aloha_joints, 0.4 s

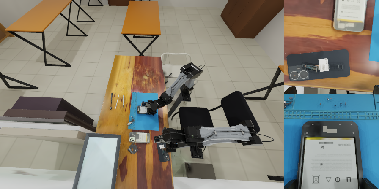R joints 38 110 54 -1 23 30, 375 -20 17, 64 1 -77, 1 -100 0, 77. L joints 2 67 49 -51 -1 -3, 254 243 130, 36 4 -93, 9 -100 0, 92. Camera 399 325 881, 2 -50 -87, -100 -5 0
[0.038, 1.161, 0.856, -0.892, -0.021, -0.051, 1.00, 0.658, 1.917, 0.949, -0.018, 0.397, 0.529, 0.83]

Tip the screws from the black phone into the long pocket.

[0.038, 1.161, 0.856, -0.892, -0.021, -0.051, 1.00, 0.673, 1.912, 0.914, 0.003, 0.432, 0.548, 0.70]
